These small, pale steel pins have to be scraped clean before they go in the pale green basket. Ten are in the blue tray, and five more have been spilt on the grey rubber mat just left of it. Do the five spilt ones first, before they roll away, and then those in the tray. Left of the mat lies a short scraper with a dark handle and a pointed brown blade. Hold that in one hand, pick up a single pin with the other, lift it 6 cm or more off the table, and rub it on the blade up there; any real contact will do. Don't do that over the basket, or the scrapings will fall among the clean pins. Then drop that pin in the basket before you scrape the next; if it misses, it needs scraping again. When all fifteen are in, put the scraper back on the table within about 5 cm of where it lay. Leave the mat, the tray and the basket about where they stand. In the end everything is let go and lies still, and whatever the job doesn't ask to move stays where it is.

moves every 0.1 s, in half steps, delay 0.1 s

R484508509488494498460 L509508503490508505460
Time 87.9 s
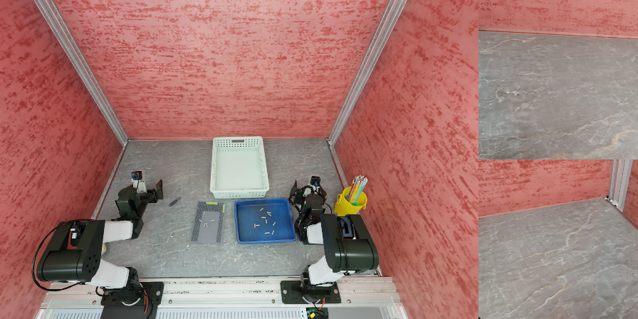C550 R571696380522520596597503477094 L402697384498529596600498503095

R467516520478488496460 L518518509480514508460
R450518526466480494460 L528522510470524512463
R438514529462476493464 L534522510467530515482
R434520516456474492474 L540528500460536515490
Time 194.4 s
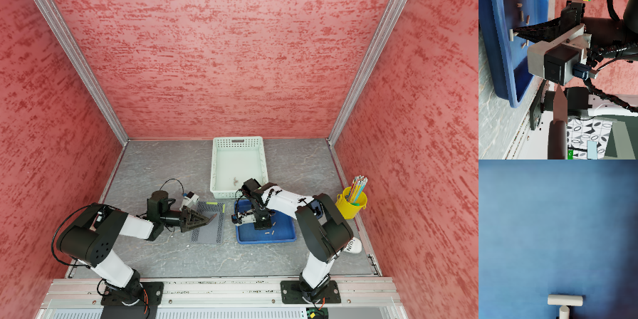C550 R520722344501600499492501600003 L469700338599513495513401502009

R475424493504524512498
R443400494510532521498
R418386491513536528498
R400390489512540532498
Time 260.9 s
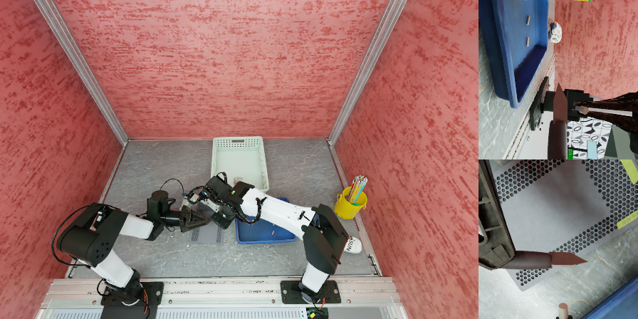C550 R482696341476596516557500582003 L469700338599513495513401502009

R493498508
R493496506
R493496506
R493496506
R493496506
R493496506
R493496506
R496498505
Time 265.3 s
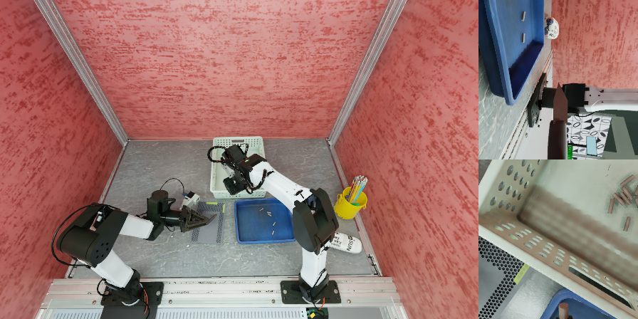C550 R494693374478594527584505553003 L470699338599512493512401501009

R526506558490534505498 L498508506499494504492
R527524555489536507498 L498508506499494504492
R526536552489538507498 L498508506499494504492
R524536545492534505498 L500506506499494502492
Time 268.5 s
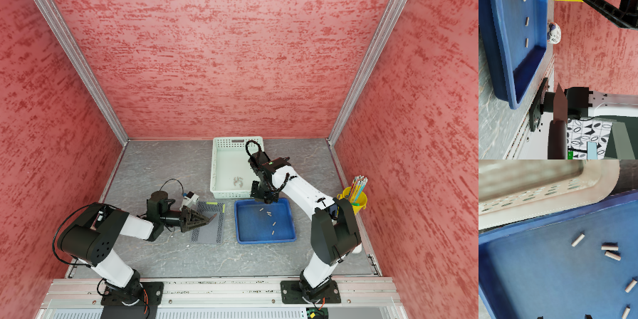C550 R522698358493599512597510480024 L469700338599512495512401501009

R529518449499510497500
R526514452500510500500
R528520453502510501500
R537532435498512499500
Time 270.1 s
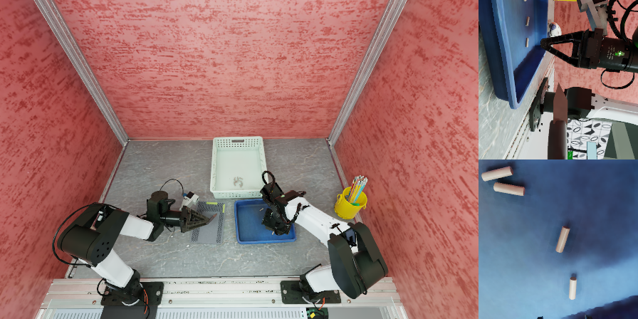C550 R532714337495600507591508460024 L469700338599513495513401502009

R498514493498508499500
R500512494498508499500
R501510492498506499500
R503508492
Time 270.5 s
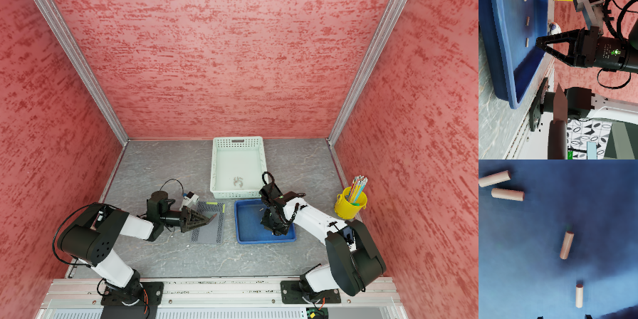C550 R532716338494600508589509456024 L469700338599513495513401502009

R503506491
R504504489
R504504489
R505504487
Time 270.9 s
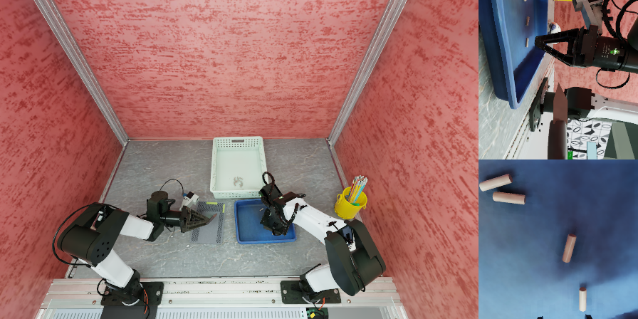C550 R531716338494599509589509455024 L469700338599513495513401502009

R504504489
R505504487
R507504488
R507504488
R505504487
R504502489
R506502489
R506502489
R509512482491496495500
R512520474486494493500
R513526471483494489500
R514526469481494489500
R513522471483494489500
R512518474486494493500
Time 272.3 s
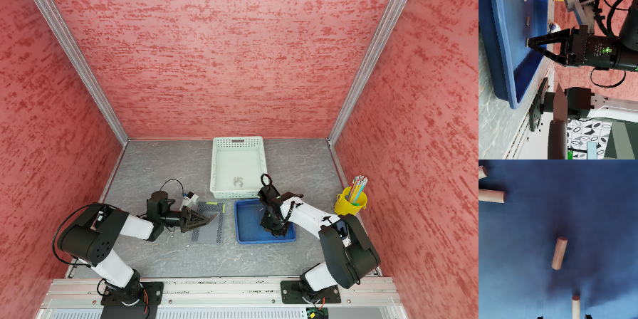C550 R532720337497600503589504455024 L469700338599513495513401502009

R511514476488494493500
R511512476488494493500
R511514476486496493500
R513516475486496493500
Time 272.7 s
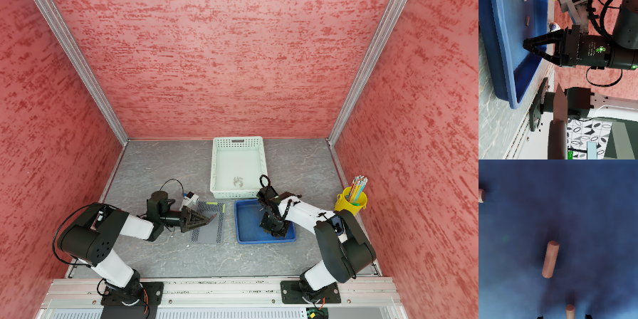C550 R532722336498600500589501455024 L469700338599513495513401502009

R511514476488496493500
R510514478489496494500
R510514478489496494477
R510514478489496494477
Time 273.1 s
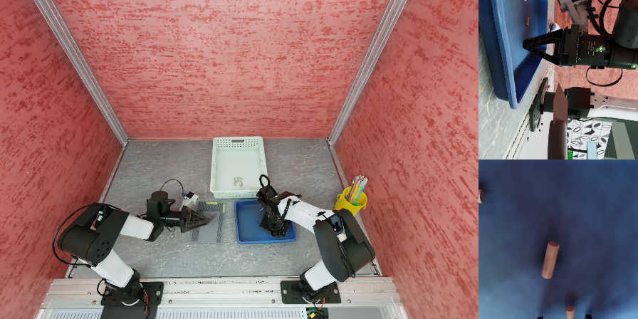C550 R532722336499600499589501455016 L469700338599513495513401502009

R511514476489496494492
R511514476489496494500
R511514476489496494500
R510514478489496494500
R510494478491490495498
R508472477491486495498
R495448479497472497498
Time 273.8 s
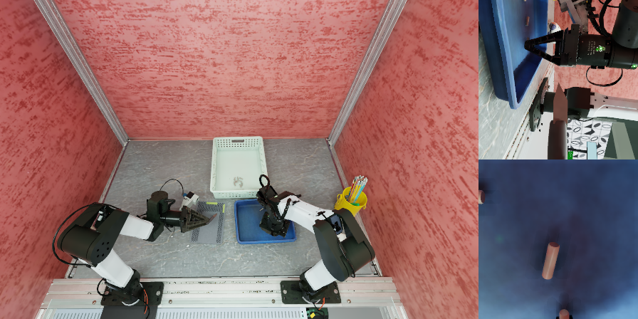C550 R532722336499600499590500456003 L469700338599513495513401502009

R481424487504460501498
R461416496511450504498
R452418497511446504498
R444434495510444502498
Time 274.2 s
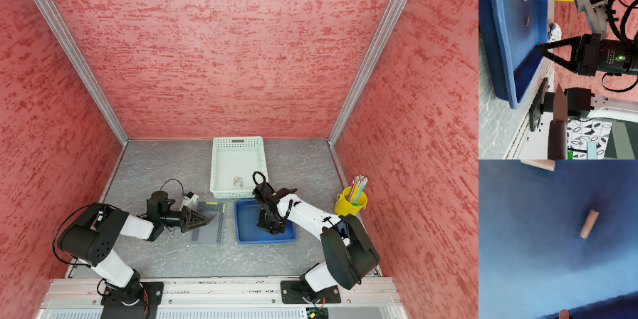C550 R527713336497600503596504472003 L469700338599513495513401502009

R443442494510446502498
R439448497513446500498
R437450503513446500498
R436454506515446501498
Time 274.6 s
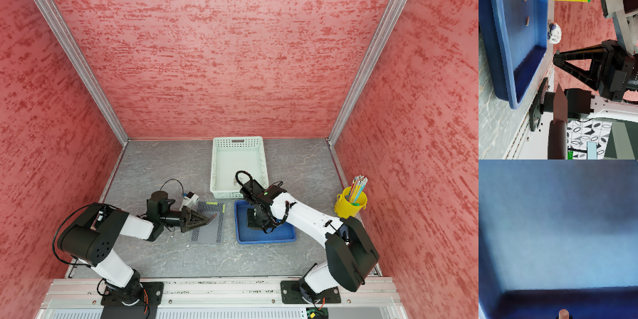C550 R515705337491599509600509499003 L469700338599513495513401502009

R435458508515446501498
R435458510515446501498
R429456512516446502498
R428456512518446502498
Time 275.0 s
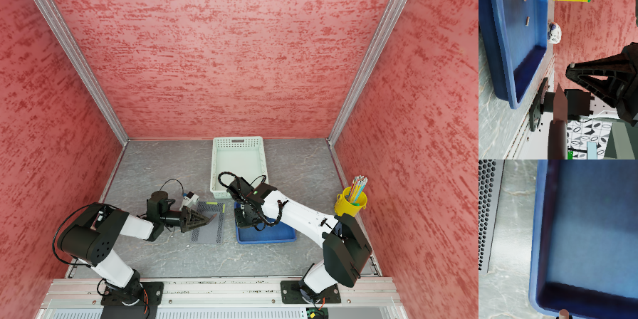C550 R503699338485598512596511525003 L469700338599513495513401502009

R428456510518446502498
R430458511518448502498
R438460513516452504498
R449468511514460503498
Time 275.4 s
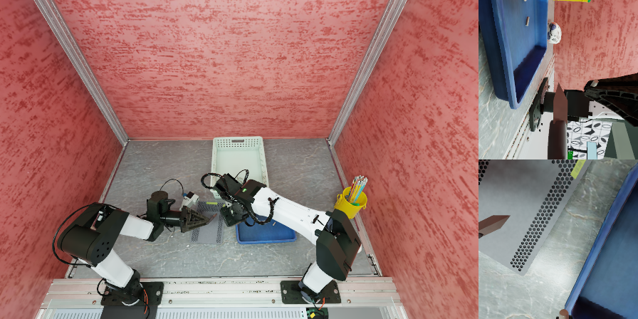C550 R491693340479597516586511549003 L469700338599513495513401502009

R463488508513460500498
R469504504511460498498
R475510504511462498498
R478512503510466497498
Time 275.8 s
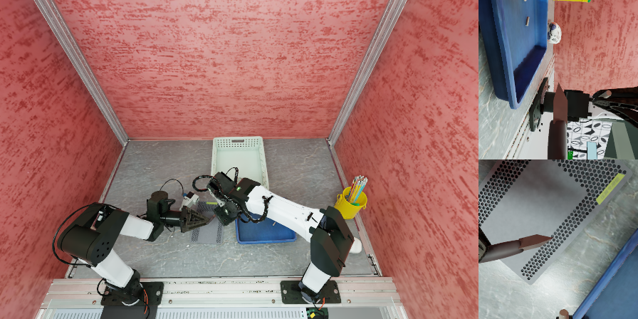C550 R486692341477596517577508564003 L469700338599513495513401502009

R480510501509470499498
R483514500508472496498
R488512498505478498498
R491514497505478498498
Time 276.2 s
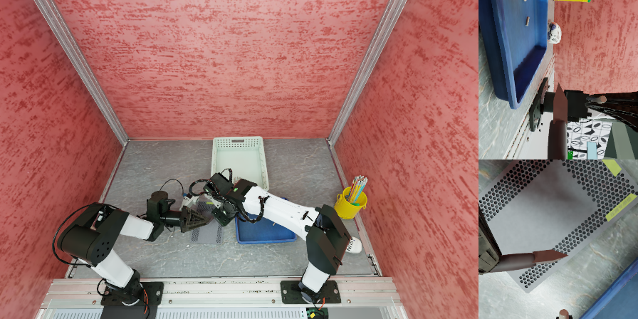C550 R483694342475595518568504573003 L469700338599513495513401502009

R492514497505478498498
R493514495505480498498
R491512495503482497498
R493510495503486499498
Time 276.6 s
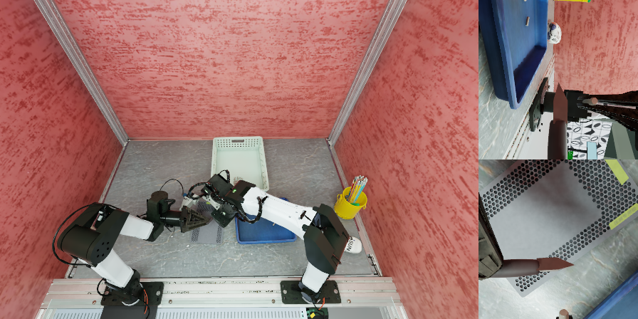C550 R482695342474595518563502578003 L469700338599513495513401502009

R495508496501490498498
R498504495501492498498
R499504496501494498498
R499504496501494498498
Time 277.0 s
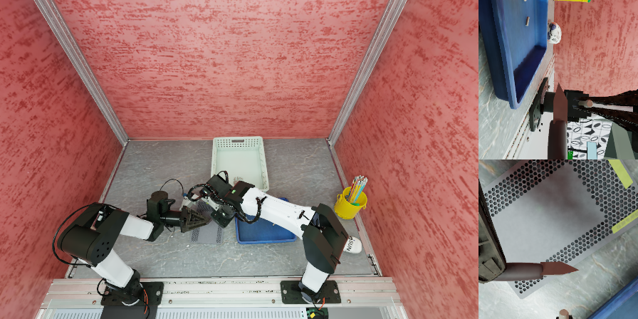C550 R481696342474595518561501580003 L469700338599513495513401502009

R499504496
R499504496
R499504496
R500504494
R499504496
R501504496
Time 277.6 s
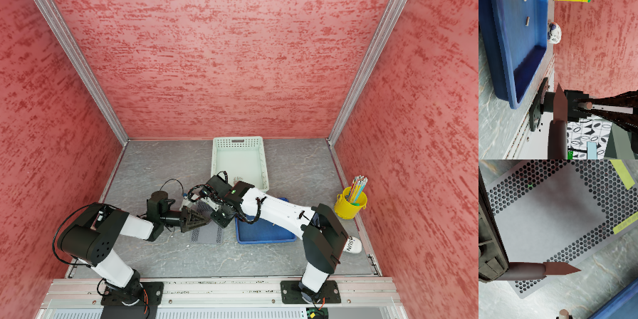C550 R481696342474595518559501580003 L469700338599513495513401502009

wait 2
R498516499497498497498
R496528501496498494498
R494536500496498494498
R494532500496498494498
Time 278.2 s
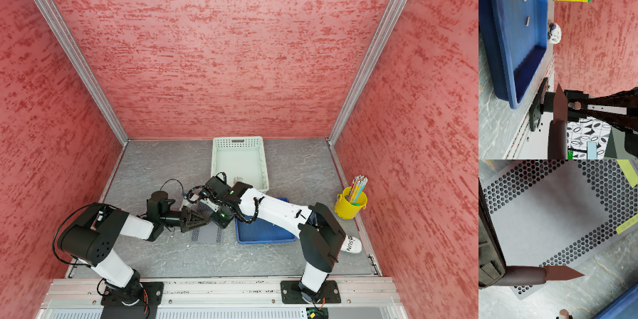C550 R481699342476596517559501581003 L469700338599513495513401502009

R482512508501498503498
R472496518507500511498
R468486522510500514498
R468482522511500517498
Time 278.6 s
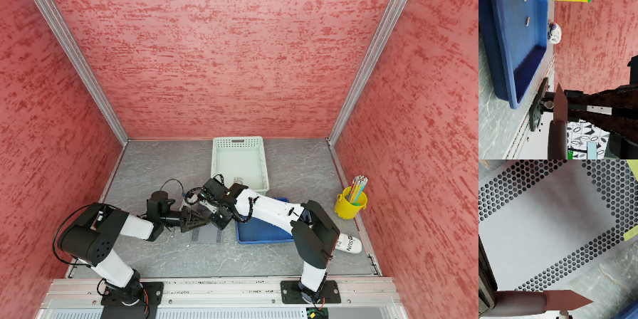C550 R479702343476596516558501581004 L469700338599513495513401502009

R475486516508500514498
R474486518508500514498
R476484519509500512498
R478484520509500512498
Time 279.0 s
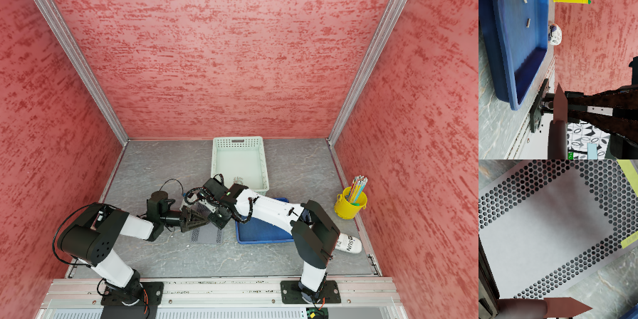C550 R479702344475595518559500581004 L469700339599513496513401502009

R479480522508502514498
R481478523508502514498
R484474526510504514498
R488472527510504514498
R497470531509506512498
R507470534507508511498
R516468542507512511498
R525468548507514509498
R533456555507514509498
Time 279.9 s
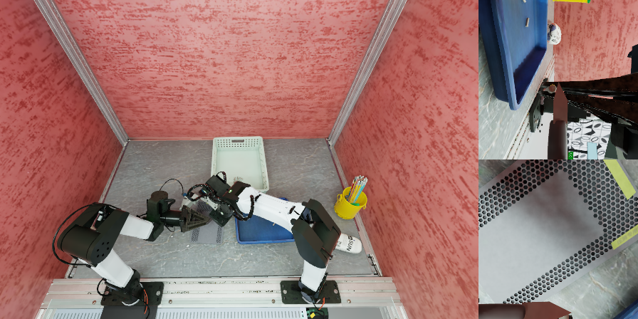C550 R480702347475595518561501579004 L469699339599512495512401501009

R538444559505512508498
R540436570503522510498
R539432578500532511498
R528446557499528508498
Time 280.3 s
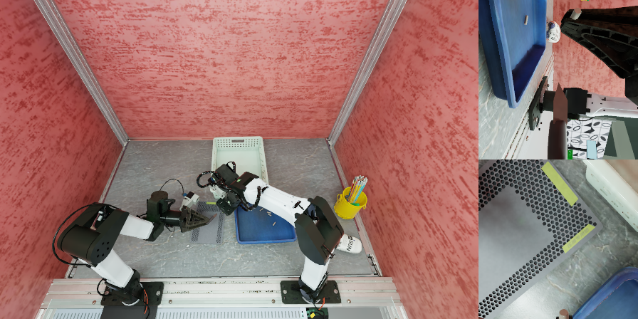C550 R487697358475594523569501572004 L469699338599512495512401501009

R529470555492532505498
R532490559488536504498
R528496553488534504498
R533496561489538507498
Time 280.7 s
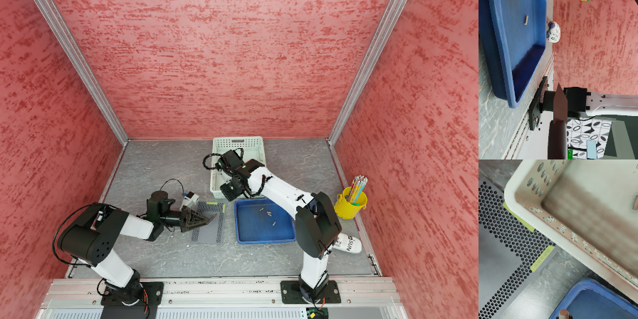C550 R491693368476593527579503561004 L469699338599512495512401501009

R530494564488540509498
R524492558491536507498
R527504561491540507498
R529514560489542507498
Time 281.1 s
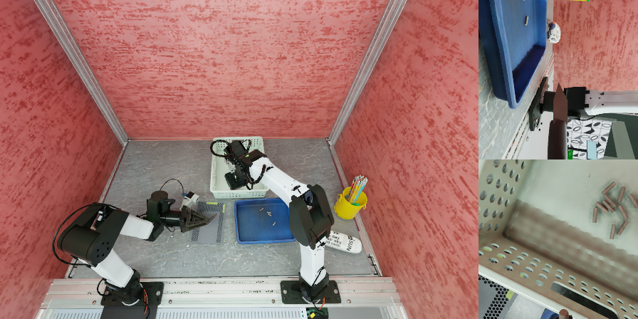C550 R495694379479594527589507545004 L469699338599512495512401501009

R526512552491536507498
R529526555491540507498
R528536553491542507498
R519528547495536509498
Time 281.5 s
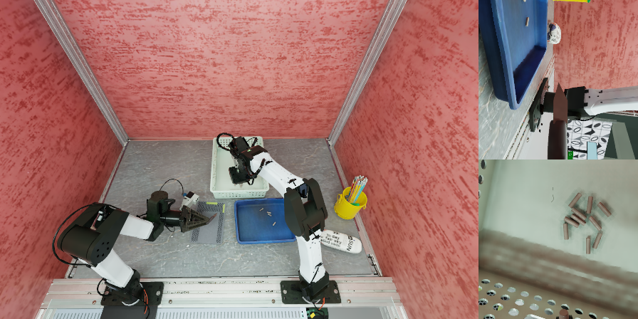C550 R499699387482595526595510529004 L469700339599512495513401501009

R520538550495540509498
R521540554497544509498
R516532550499538508498
R517536551499538508498
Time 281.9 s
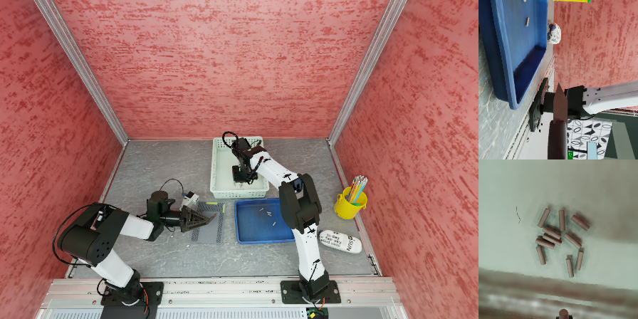C550 R502708392484596524599513511004 L469700339599512495513401501009

R517532551502538507498
R513516545504530506522
R510502536505522504522
R508488524505514504515
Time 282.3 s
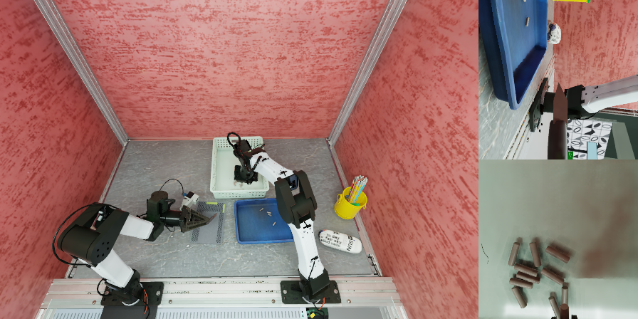C550 R504715396486596523599515497016 L469700339599512495513401501009

R504482523506510502500
R506484519506508502500
R506486517506506502500
R515472505504506501500
